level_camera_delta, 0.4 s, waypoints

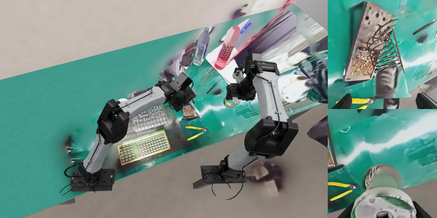R 347 698 433, -1 99 14, 100 1 -2, 66. L 135 784 463, 50 83 26, 71 -56 42, 80. Camera 895, 2 88 47, 100 -2 0

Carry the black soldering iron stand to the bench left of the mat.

R500500500500500500459 L517523515500500498499
